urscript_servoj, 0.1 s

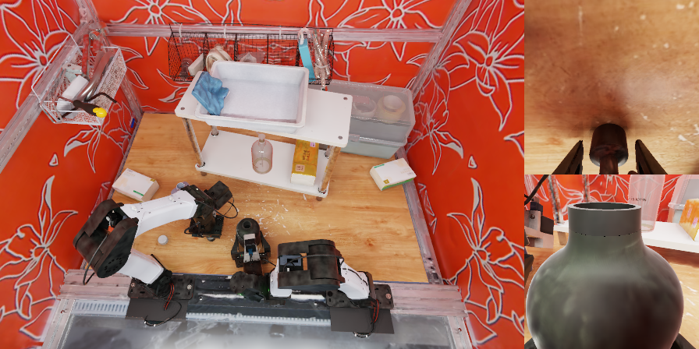R joints 91 124 39 60 80 24, 159 40 50, 98 18 -7, 18 -98 1, 75. L joints -39 83 44 -51 -1 -36, 170 173 24, -1 1 -100, -4 -100 -1, 44. Camera -173 -21 932, 55 3 -84, 5 -100 0
servoj([1.5856, 2.1620, 0.6795, 1.0500, 1.3981, 0.4232]) # right
rq_move(52) # right
servoj([-0.6797, 1.4535, 0.7693, -0.8951, -0.0128, -0.6313]) # left
rq_move(135) # left

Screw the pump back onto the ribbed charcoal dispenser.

rq_move(164) # right
servoj([-0.6765, 1.4553, 0.7628, -0.8870, -0.0024, -0.6234]) # left
rq_move(136) # left
